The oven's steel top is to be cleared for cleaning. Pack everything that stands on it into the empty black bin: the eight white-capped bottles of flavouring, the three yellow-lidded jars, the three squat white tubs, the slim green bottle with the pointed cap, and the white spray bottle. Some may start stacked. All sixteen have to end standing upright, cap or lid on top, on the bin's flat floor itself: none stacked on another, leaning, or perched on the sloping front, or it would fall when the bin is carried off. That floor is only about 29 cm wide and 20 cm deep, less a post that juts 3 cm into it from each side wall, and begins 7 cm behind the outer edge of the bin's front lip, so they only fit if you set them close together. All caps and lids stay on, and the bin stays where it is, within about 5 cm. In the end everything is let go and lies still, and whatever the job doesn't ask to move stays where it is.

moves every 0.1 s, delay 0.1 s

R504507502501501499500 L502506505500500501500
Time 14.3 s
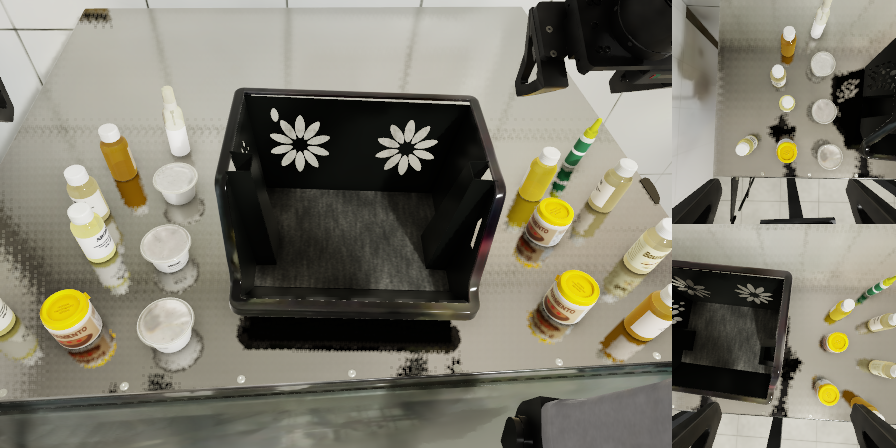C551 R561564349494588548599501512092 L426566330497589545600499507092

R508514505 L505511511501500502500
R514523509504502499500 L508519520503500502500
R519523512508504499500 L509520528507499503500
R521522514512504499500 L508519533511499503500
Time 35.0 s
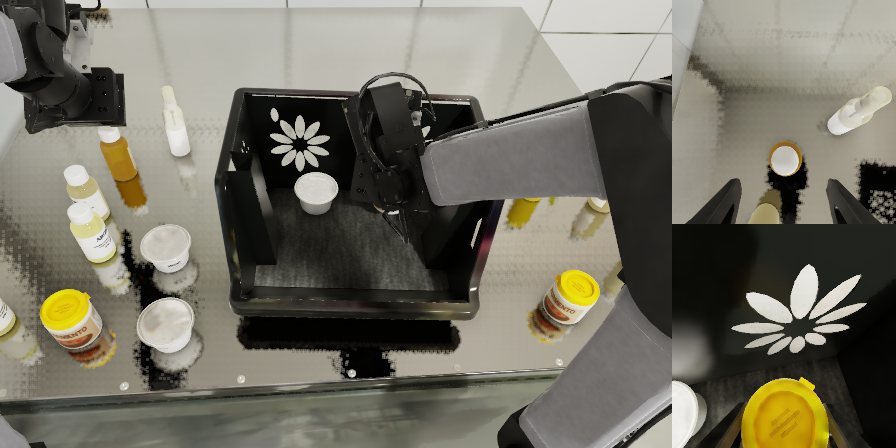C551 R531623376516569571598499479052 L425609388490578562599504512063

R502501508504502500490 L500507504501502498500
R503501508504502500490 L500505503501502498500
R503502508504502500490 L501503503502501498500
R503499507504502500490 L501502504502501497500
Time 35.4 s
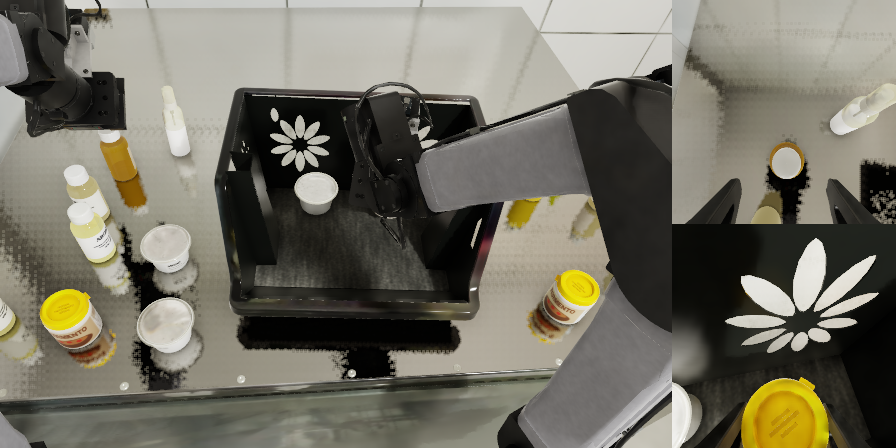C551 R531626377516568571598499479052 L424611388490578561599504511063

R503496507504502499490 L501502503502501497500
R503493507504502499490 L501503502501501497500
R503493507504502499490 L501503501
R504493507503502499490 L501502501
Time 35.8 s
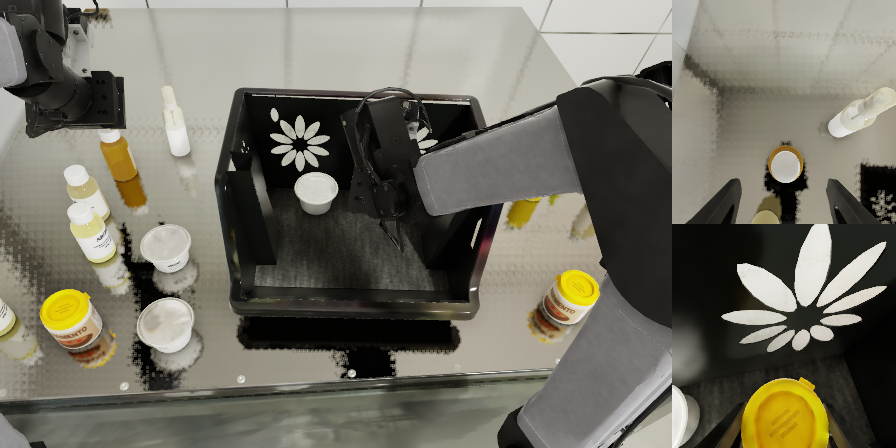C551 R531627377515568572598500479052 L424611389491578563599503510063

R504493506503502499490
R504494506503502499490
R504494505
R503495504
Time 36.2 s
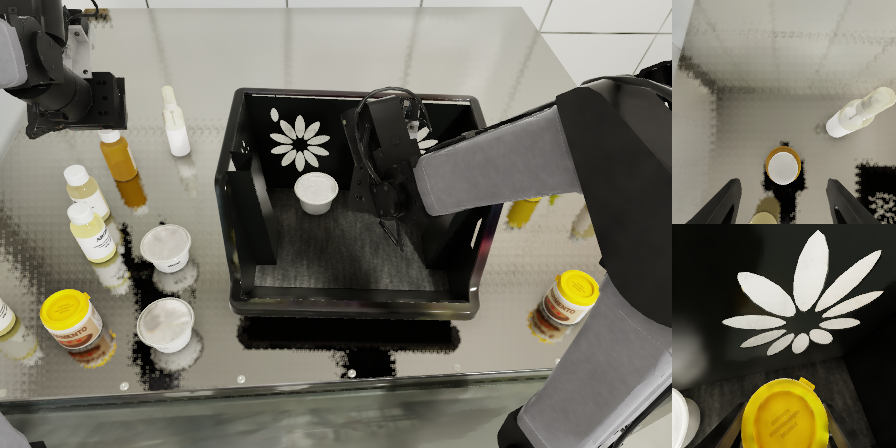C551 R531626378516567573598500479052 L425612389493578563600502510063

R502497503
R502497503
R501498502
R500498502
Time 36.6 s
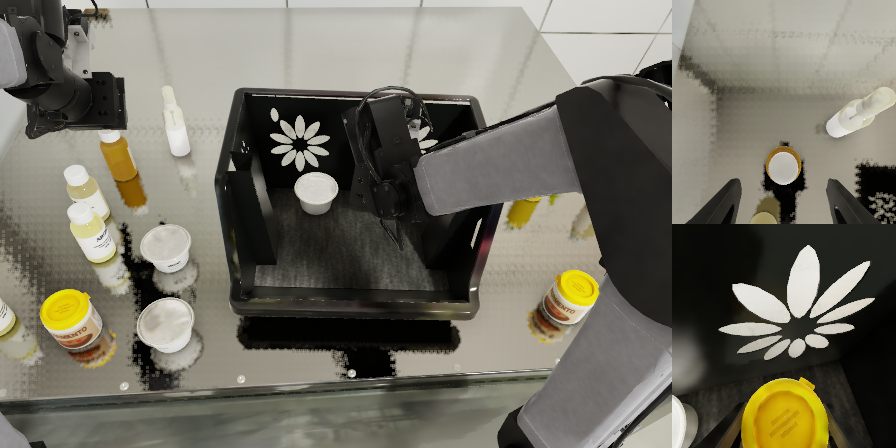C551 R532626378517566573597500477052 L425612389493578563600501510063

R499498501
R498498501
R498498501
R498498501
R499499501
hold
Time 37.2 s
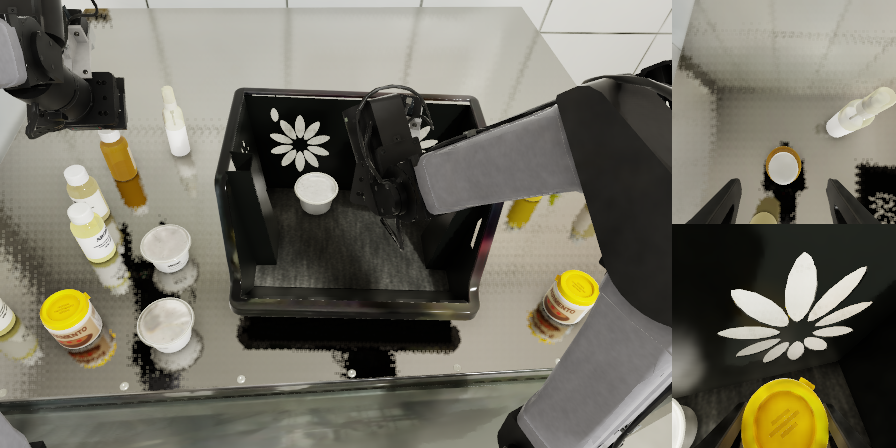C551 R532625378517566573597500477052 L425612389493578563600501510063

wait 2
R498504503 L499508502
R497508505 L499514505
R497508506 L499515505
R497507505 L499515505
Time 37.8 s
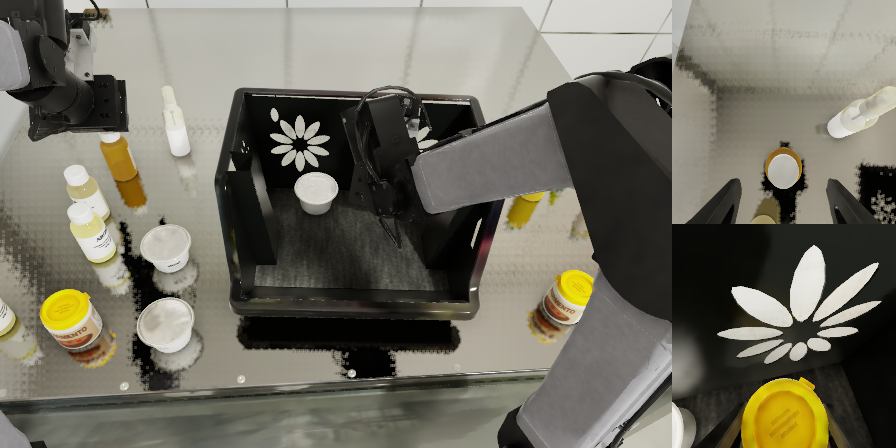C551 R531627379518566573597499477052 L424614390493578562600501510063

R498504505 L499511505
R498504505 L499509506
R498504504 L499509505
R499503503 L499509504
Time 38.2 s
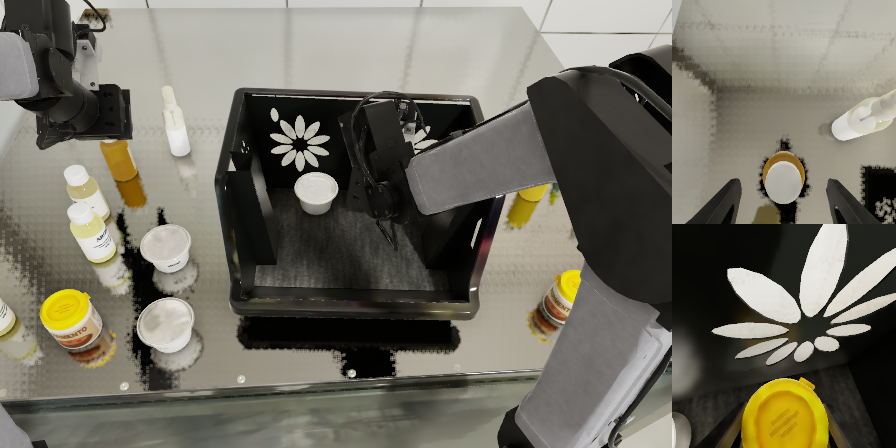C551 R531629380518566573597499477052 L424618391493578562600501510063

R499501502 L499509504
R499499502 L499509504
L500507503
L500505501
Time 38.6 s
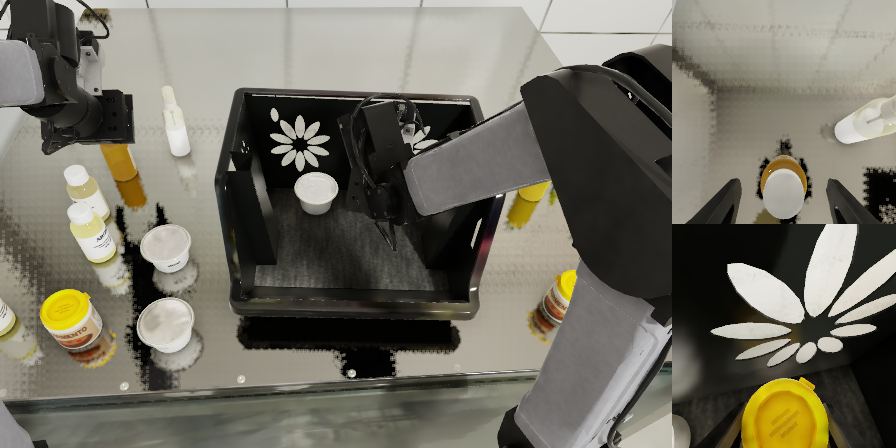C551 R531629381518566573597499477052 L424620392493578562600501510063

L500502501
hold
hold
hold
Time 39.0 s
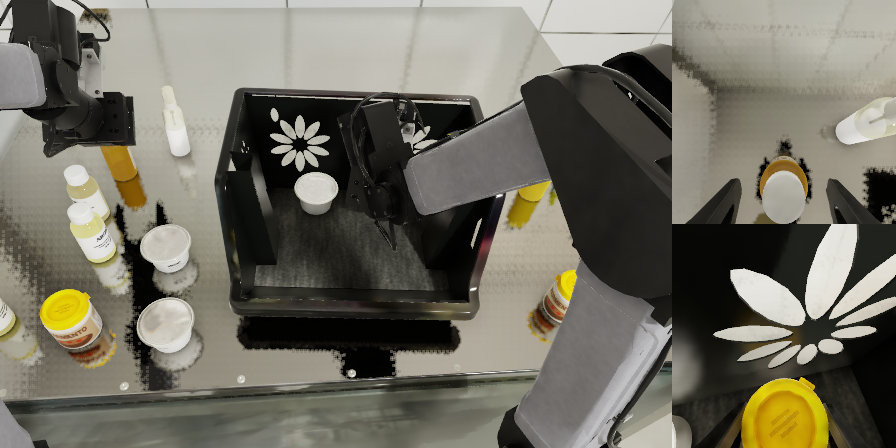C551 R531629381517566573597499477052 L424621392493578562600501510063

hold
hold
hold
hold
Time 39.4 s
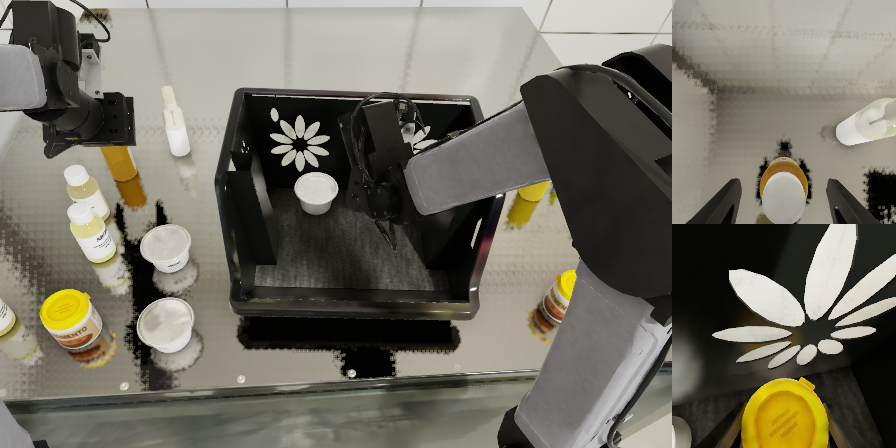C551 R531629381518566574597499477052 L424621392493578563600501510063

hold
R500501500500500500514 L500501500500500501460
R500501500500500500509 L500501500500500501460
R500501500500500500508 L501501500500500500460
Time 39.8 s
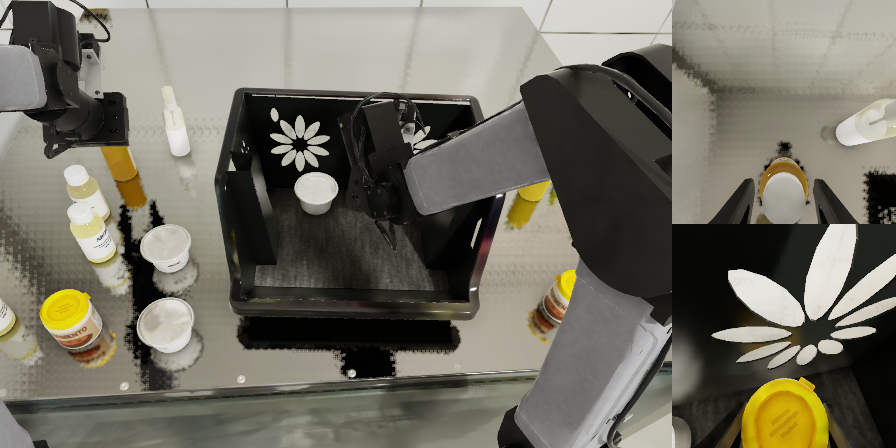C551 R531629381517565574597500477057 L424621392493577563600501510035

R500502498 L501500500500500500474
R501504497 L501500500500500500475
R501504496 L501500500500500500475
R501504497
R501497494 L500492499
R500489490 L500483499
R499475486 L504469498
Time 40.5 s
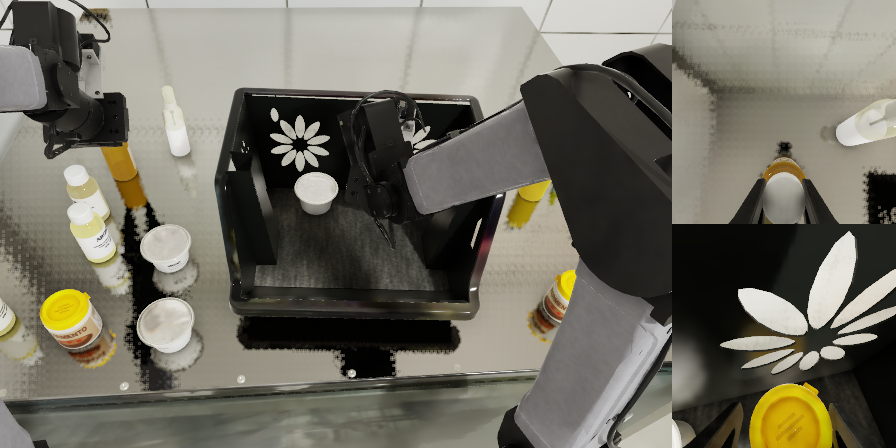C551 R530628382517565574597500477061 L424621392493577563600501510026

R498460483 L508454497
R500440487501502501500 L517438494501498500490
R502431489501503501500 L526423494504497501490
R504452489499503500500 L522430494506497502490
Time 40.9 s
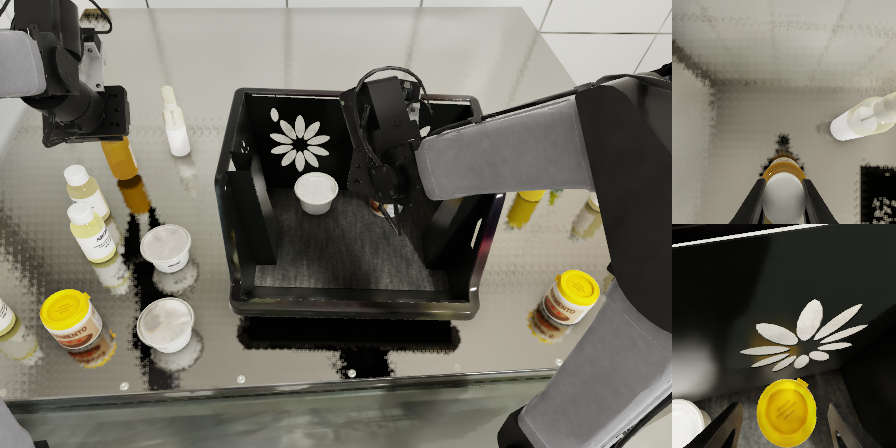C551 R530617380517565574597501477061 L427618391493580559599501510026

R511457488497504498500 L524428491507496502490
R518458488494505497500 L524430488506494501490
R525451491495505498500 L528428485505493501490
R531444494498506499500 L533422485506493501490
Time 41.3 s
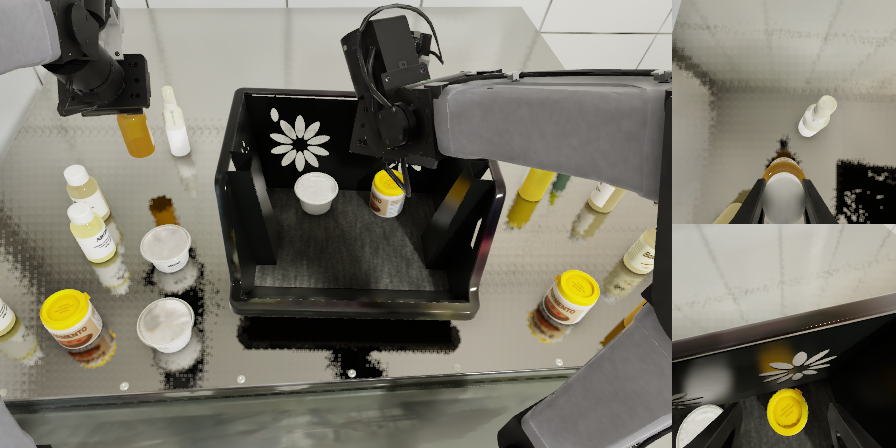C551 R531603381518565574597501475061 L437605390492579561599501512026

R527463490498505499500 L522434487506494501490
R524477488496502499500 L516440485506494501490
R524485488495500498500 L514445482505493502490
R523483490496500499500 L512447483505493502490
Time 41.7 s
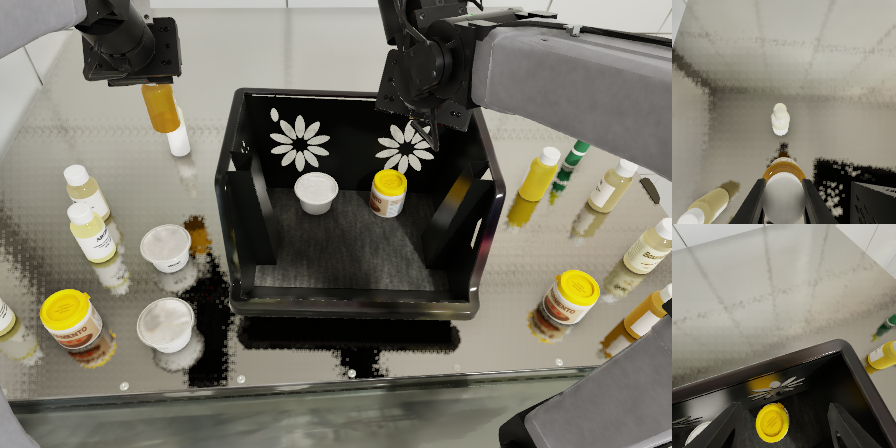C551 R539591382523565573595501469061 L447593389491578562599500514026

R527477493 L519439484507494502490
R528476493 L522436483507494501490
R522480493499497501500 L514443483507494501490
R524484493498497501500 L514446482506493501490
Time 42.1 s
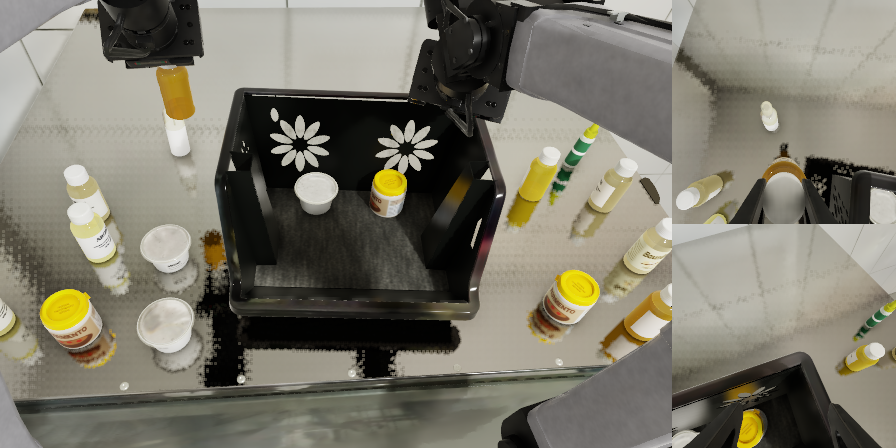C551 R550588382527566570594499465061 L456584387489577563599501516026

R525487495498496502500 L515452480505493502490
R534492495498496502500 L520451479505492502490
R536494495499496502500 L525454480505492502490
R532498495499494502500 L527466479502491502490
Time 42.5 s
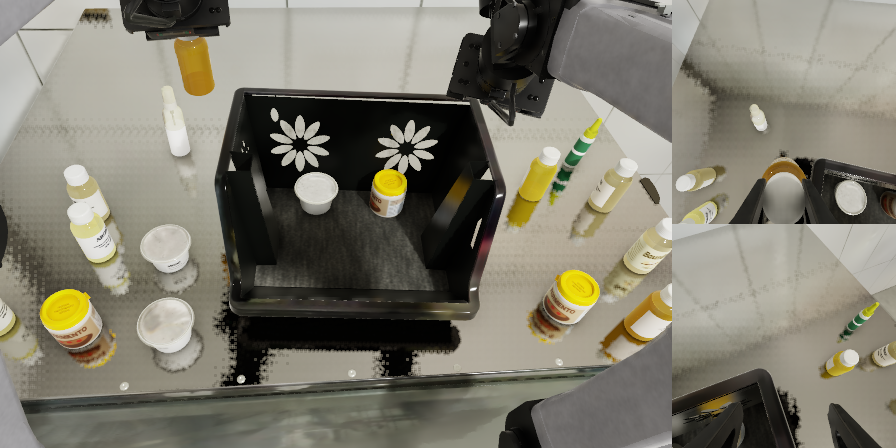C551 R562587383528568568593498463061 L465573384487573567598499519026

R528504497499494502500 L526478480500490503490
R526511499500494502500 L526491479498489503490
R523517501500493502500 L525497478498488503490
R521522504500493502500 L521504480498486502490
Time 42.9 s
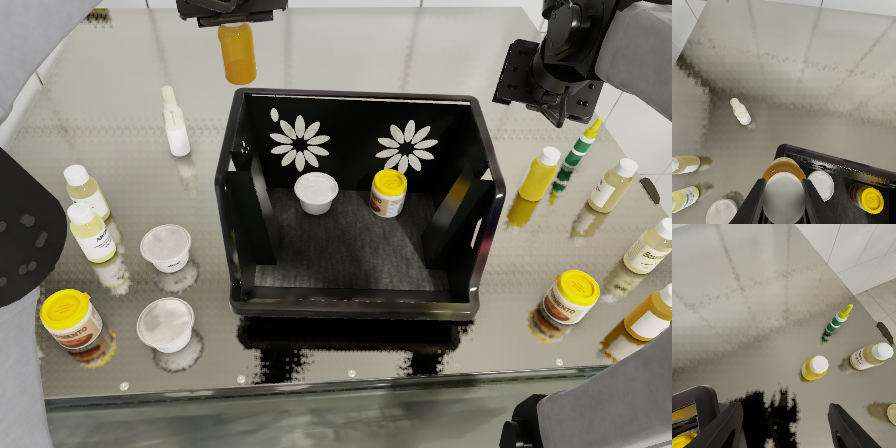C551 R575590382529570565593497462061 L479568381485573567597499523026

R520525507500493502500 L518509483499485502490
R519530510500493503500 L509517487499484502490
R519534510499493503500 L503523491498484502490
R516533510500494503500 L495527495498484502490
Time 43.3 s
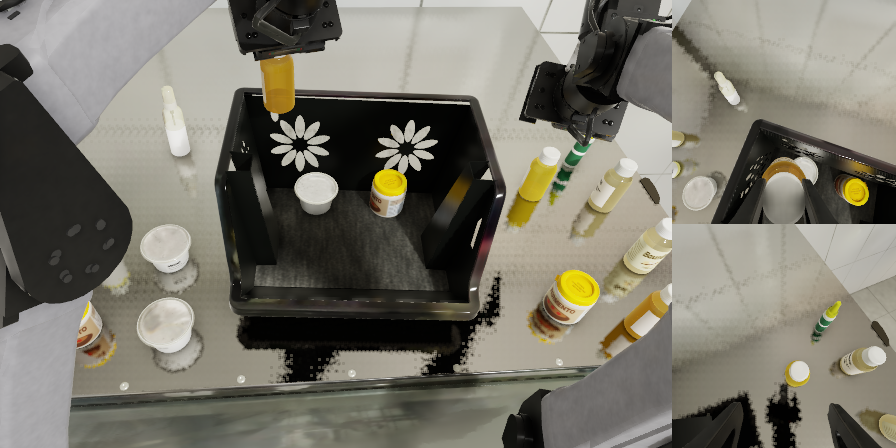C551 R585597383527572564593497463061 L491576377480576562595499532026

R512530511501494502500 L490531497498485502490
R504520509502494502500 L487523497498488503490
R500515508503494501500 L488517501500490503490
R498511507503495501500 L490510504503492502490
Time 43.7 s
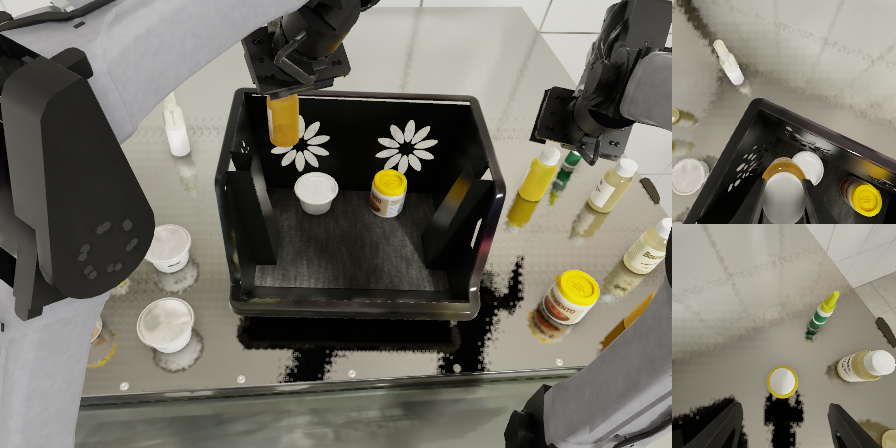C551 R591606385526574563593498465061 L491587376474579555591501542026

R498512505502495502500 L489511504502493502490
R497512504501496502500 L489507504502494503490
R496513502501496502500 L489503505503494502490
R495512502501497502500 L488502505503495502490
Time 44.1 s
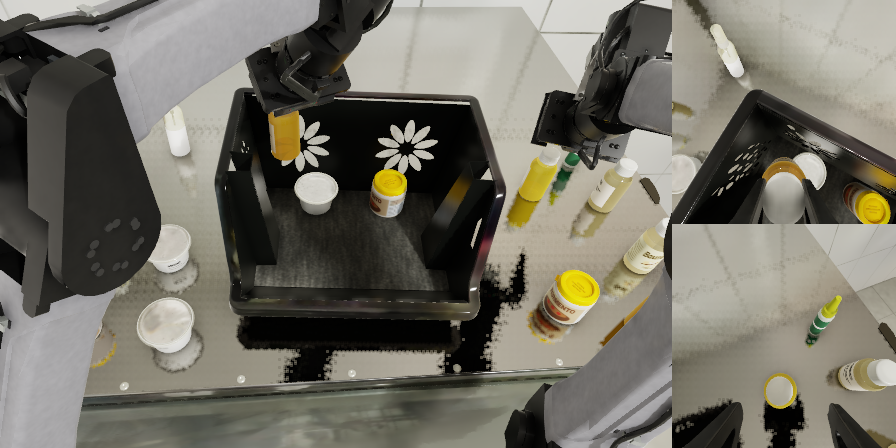C551 R593608387525572564594498466061 L491593377472580553589500546026

R495512502500497502500 L486503504502495503490
R496512502500497502500 L487502503502495503490
R495509501500497502500 L488500503502496503490
R495506500501497502500 L489502503502496503490
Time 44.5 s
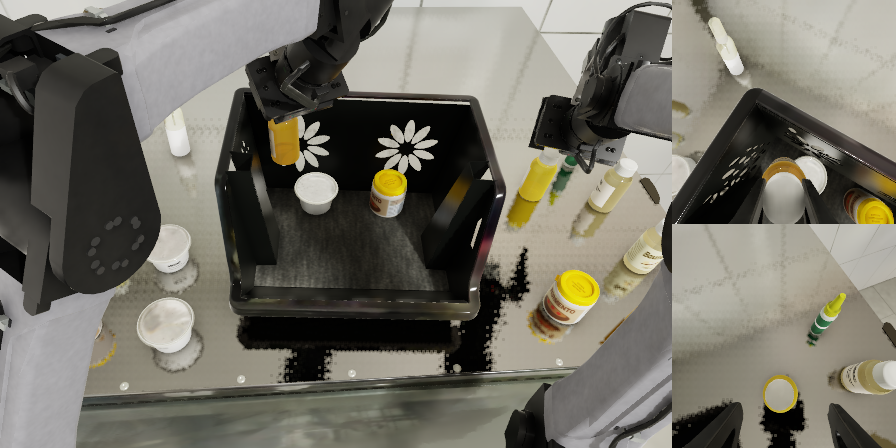C551 R593610388525573564594497466061 L491596377472580553588499548026

R495505499501497502500 L488503502502497504490
R494506499501497502500 L488500502502497504490
R494506499501497503500 L488496502502497504490
R495505499500498502500 L489490503503497503490
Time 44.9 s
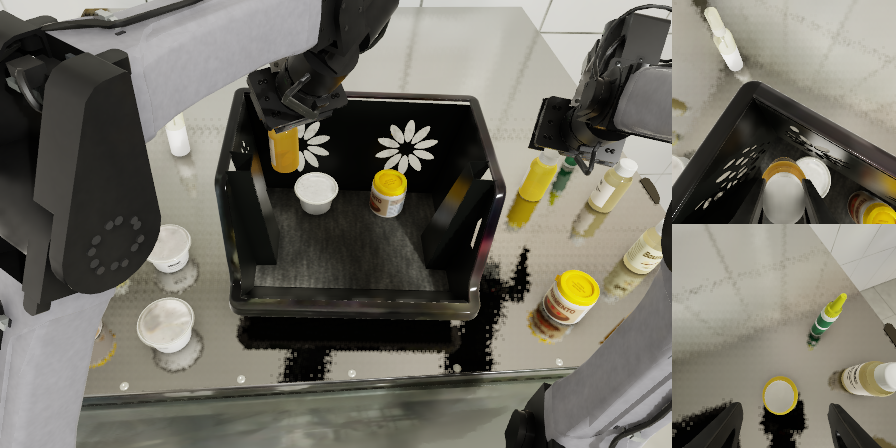C551 R593611388524573564594498467061 L491599377471580552588500548026

R497501500 L489490502503497503490
L488490502503497503490
L488490502502497503490
L489491501502498503490
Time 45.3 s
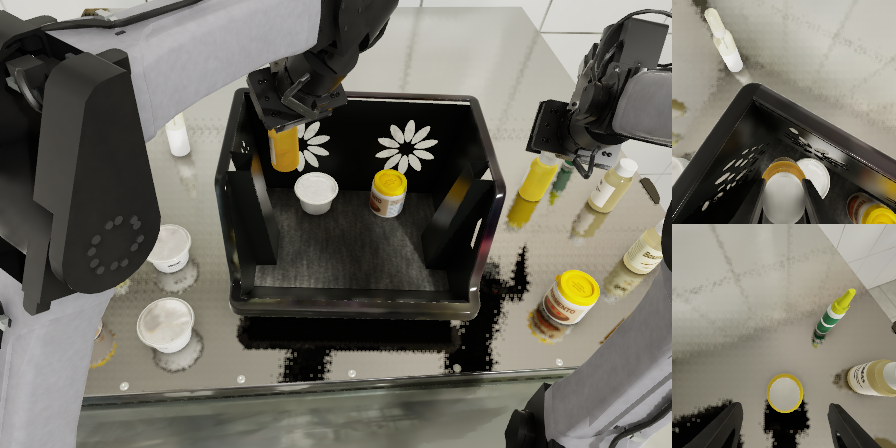C551 R592612388522573565595499468061 L490599378471580552587500549026

L492491500502498503490
L496492499
L499493498
L500494497
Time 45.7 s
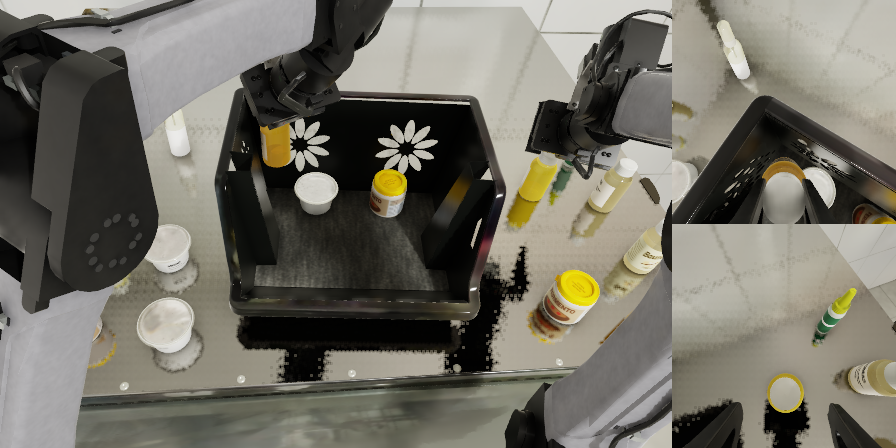C551 R592612388522573565595500468061 L488598379467578553586501551026

L501495497
L501495497
L501496498
L501496499
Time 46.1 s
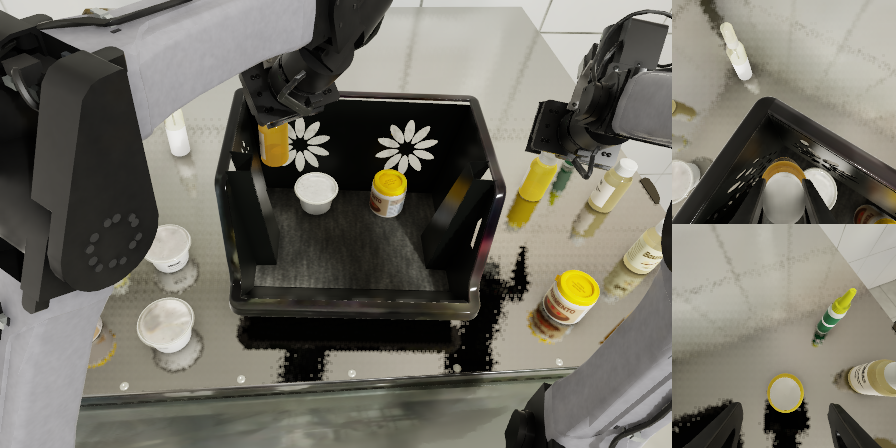C551 R592612388522573565595500468061 L487598378467578553586502551026

L501497499
L501497499
hold
hold
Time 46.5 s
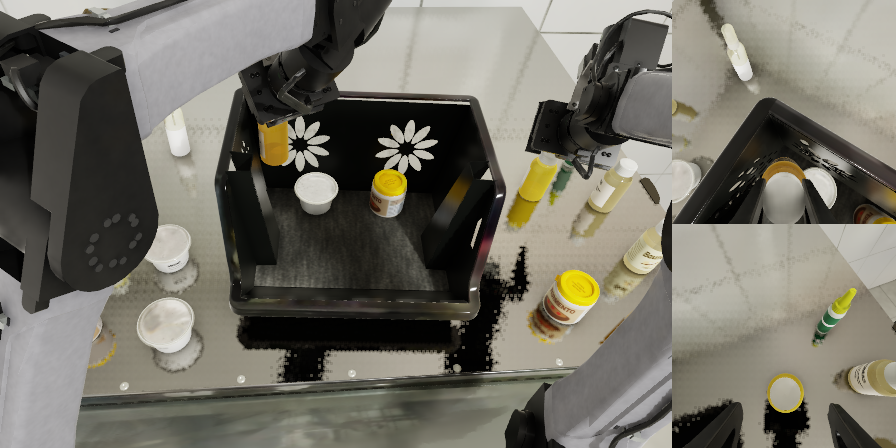C551 R592612388522573565595500468061 L487597378467578553586502551026

R500505502 L501505501
R501511504 L501511501499501500490
R502517507 L502517502
R502522509 L502523503
R502522509 L504527504
R502518509 L505527505
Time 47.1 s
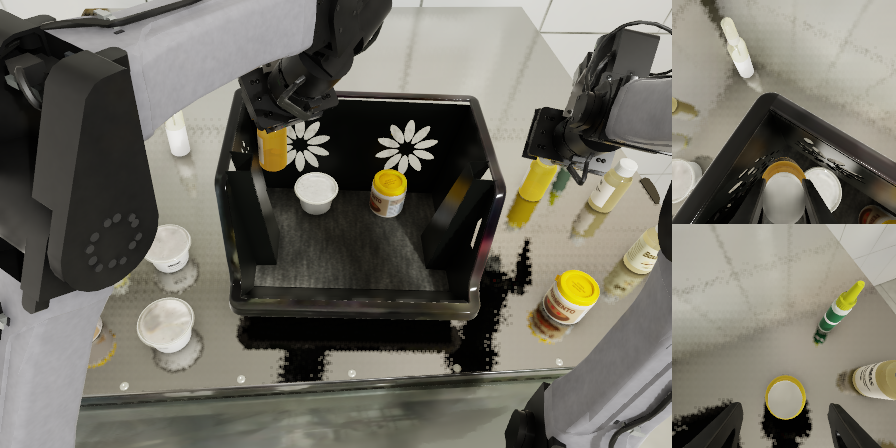C551 R592616389522573564595499468061 L487600378466579552586504551026

R502512509 L505527506
R502511509 L505528506
R502508506 L505528506
R501507504 L506527506
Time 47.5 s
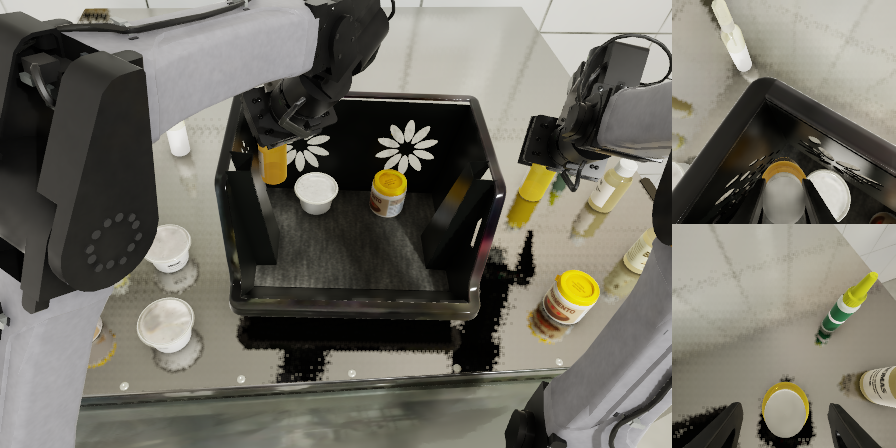C551 R592620390522573565595500468061 L487606378466579551586504551026

R501505503 L505528506
R500504503 L504528506
R500505502 L504525505
R500505502 L504523505
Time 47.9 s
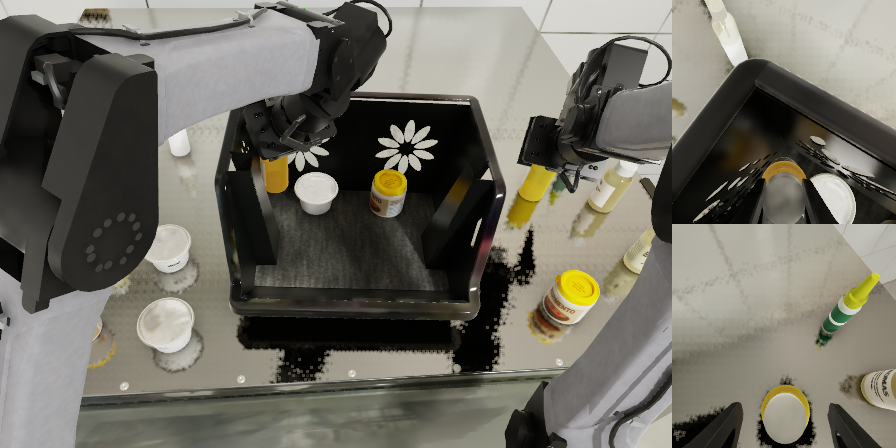C551 R593620391522573565595500468061 L487611378466578552586503551026

R500504502 L504523504
R500503501 L503525504
L503525503
L503525503
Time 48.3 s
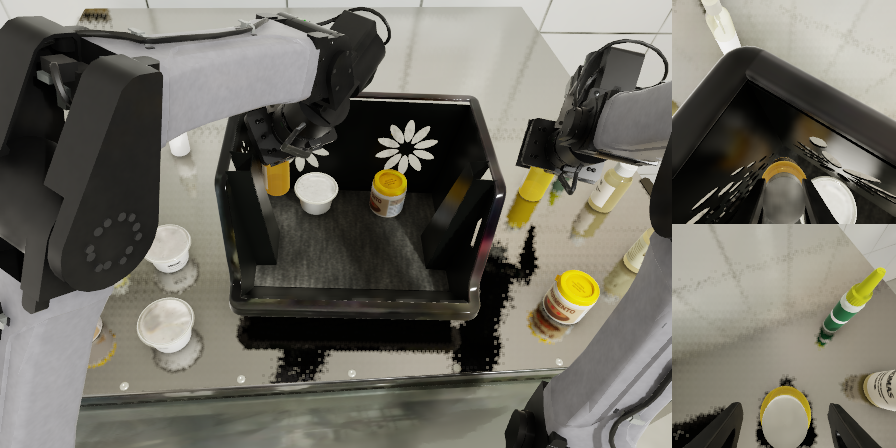C551 R593622391522573565595500468061 L488613379467578553586502551026

L503527502
L503528502
L502526501
L502524502
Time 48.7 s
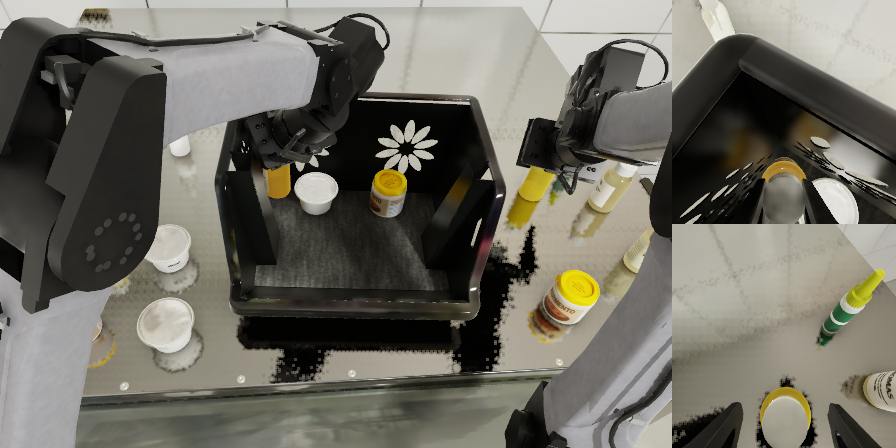C551 R593622391522573565595500468061 L488615379467578553586501551026

L502523501
L502523501
L502522501
L501523501
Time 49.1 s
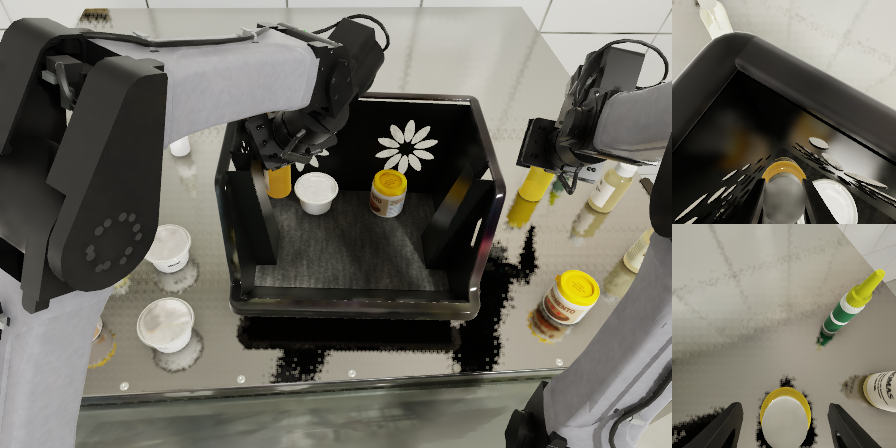C551 R593622391522573565595500468061 L488615379467578554586501551026

L501521500
L501515500
L502507501
L502500501
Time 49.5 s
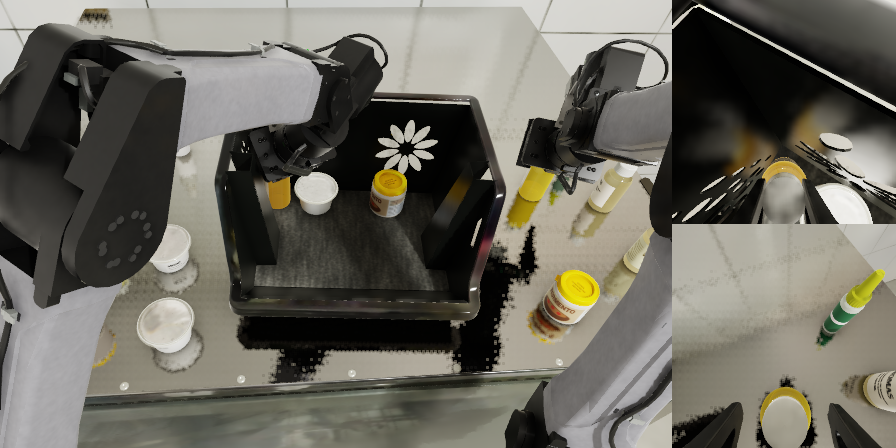C551 R593622391522573565595500468061 L488621379466578552586503551026

hold
hold
hold
R500499500501499500460 L501500500499500499514
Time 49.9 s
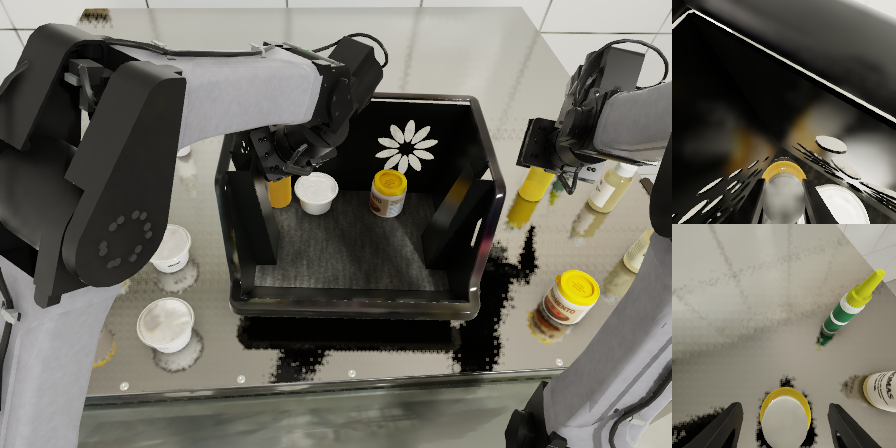C551 R593622391522573565595500468061 L488620380467578553586502551026

R500500500501499500460 L501500500499501499513
R500500500501500500460 L501500499499501499512
R500500500500500500473
R500500500500500500474
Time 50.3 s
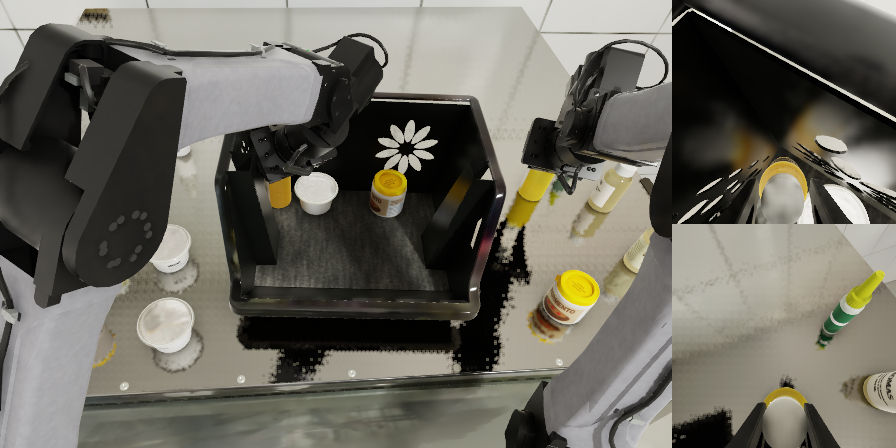C551 R593621391522572565595499468027 L488621380467578553586502551038

R500500500500500500474
R500492500 L502492497
R500483500 L503483495
R498469499 L506469493500502500500
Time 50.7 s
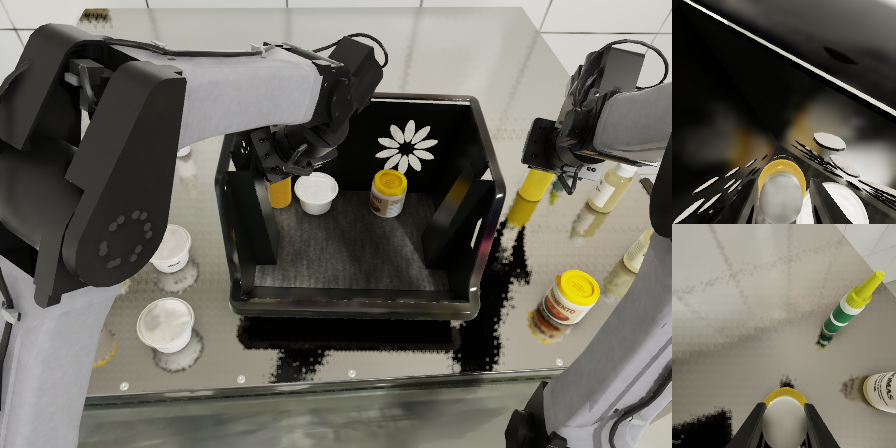C551 R593621391522572565595499468027 L488621379468579553586501551038

R497454498500499500490 L509455491500503500500
R492435497502497500490 L511439489500507500500
R487418496504496499490 L509428487500509501500
R489429498506497499490 L503441487500508501505
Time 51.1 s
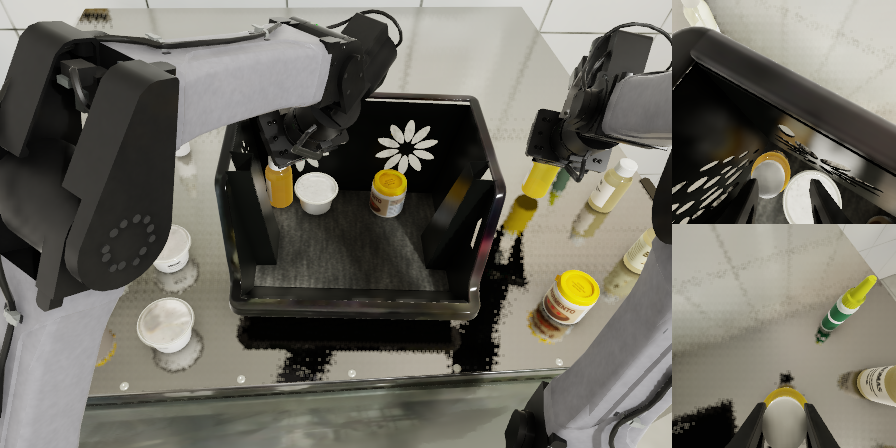C551 R592616390521575562595499469027 L493612380470578555588500547038

R481431495505495499490 L492440487501508502505
R474435490502493500490 L483443487500510503500
R470435488501492500490 L477448491501509503500
R469429488504492500490 L473451495503508502500
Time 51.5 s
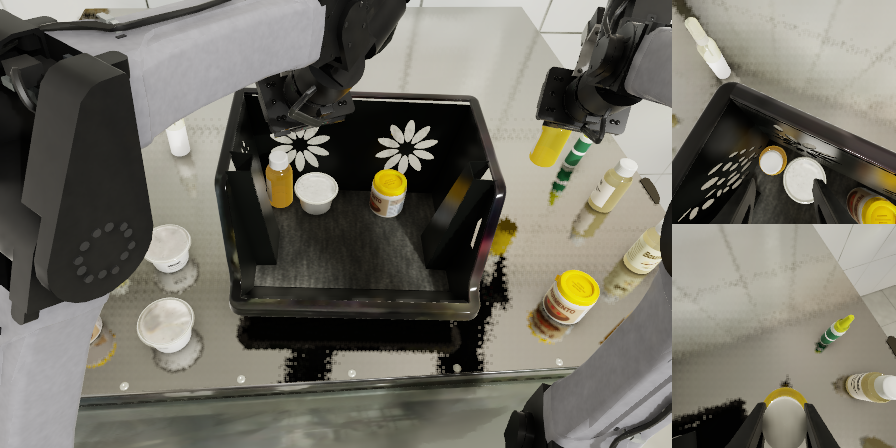C551 R588600390519573565596499472027 L493598378475578557592501539043

R471432487505493500490 L469458497503506502500
R470439485504493500490 L466468499503506502507
R468443485503492501490 L465477501503507502507
R471450485503493501490 L470483502503506501500
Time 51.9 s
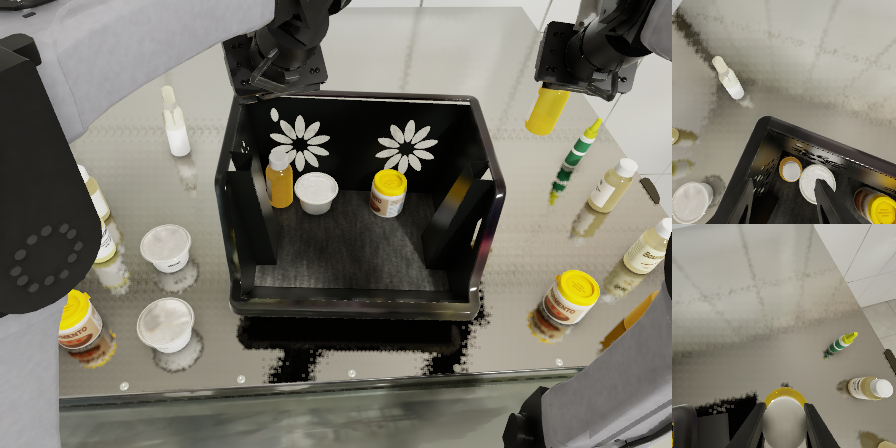C551 R580585389515572568598499479027 L484589379476576560594502534048

R470449484504493500490 L469483509506506500500
R468450483504493500490 L468483514508507500500
R462451482504492501490 L465488518508507500506
R460452482505492501490 L465490522509507499506
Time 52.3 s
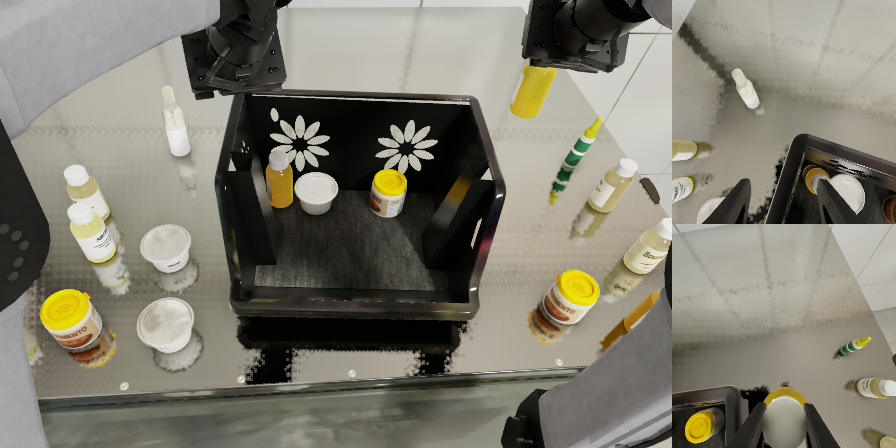C551 R571577388510572568599499487027 L473589381477576561595505530051

R459461480504493501490 L469493525510507499500
R459468479504494501490 L472495526510507499500
R460478479503495501490 L473496527511507499500
R463483480503496501490 L474496529511507498500
